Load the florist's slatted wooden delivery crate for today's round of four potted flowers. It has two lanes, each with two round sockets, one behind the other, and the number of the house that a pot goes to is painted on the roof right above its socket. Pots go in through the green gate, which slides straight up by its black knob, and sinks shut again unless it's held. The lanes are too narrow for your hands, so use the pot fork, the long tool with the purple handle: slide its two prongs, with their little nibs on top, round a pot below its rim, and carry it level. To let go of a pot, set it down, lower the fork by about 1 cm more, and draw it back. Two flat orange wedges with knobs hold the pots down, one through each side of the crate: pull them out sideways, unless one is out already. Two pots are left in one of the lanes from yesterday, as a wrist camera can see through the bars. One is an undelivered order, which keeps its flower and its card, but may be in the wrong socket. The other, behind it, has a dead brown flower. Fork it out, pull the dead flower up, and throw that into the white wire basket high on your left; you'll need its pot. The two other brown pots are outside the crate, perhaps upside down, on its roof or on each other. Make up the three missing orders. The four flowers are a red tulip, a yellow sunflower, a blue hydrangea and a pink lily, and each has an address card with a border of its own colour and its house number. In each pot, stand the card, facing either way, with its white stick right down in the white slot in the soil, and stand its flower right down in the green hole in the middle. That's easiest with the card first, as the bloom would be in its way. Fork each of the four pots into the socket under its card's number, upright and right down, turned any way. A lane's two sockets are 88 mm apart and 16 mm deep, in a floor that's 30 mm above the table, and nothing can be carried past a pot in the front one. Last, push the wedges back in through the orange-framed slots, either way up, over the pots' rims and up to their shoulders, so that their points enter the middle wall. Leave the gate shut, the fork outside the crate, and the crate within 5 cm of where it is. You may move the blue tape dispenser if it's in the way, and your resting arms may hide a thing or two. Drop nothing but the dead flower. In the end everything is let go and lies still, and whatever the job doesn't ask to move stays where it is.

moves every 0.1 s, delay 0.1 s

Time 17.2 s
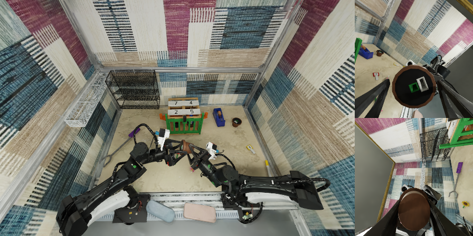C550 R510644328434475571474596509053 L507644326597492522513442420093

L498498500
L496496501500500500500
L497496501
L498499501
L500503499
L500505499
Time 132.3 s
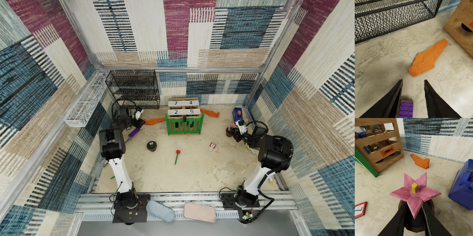C550 R595709394448540576584506554029 L428712418537571560587497451041

R504487495504499499500
R508488487503499499500
R510489482
R511494479500498501500
R515495472496501502500
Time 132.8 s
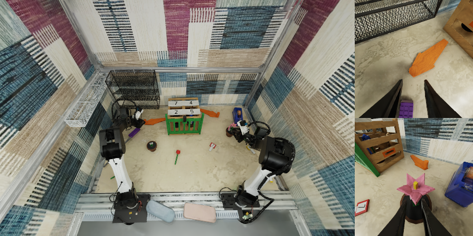C550 R598706391449539577584504554029 L428712418537571560587497451041

R518495464493504503500
R514495468493504502500
R498489471489506502506
R481486472484508502506
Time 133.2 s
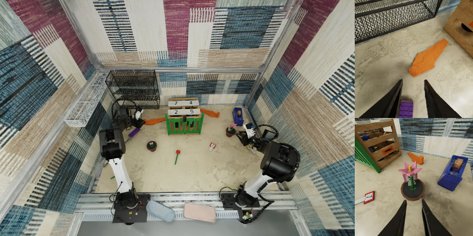C550 R604703382454543578587507548032 L428712418537571560587497451041

R475484470480512502507
R476485472478516502500
R481494474475519502507
R484503474472521503505
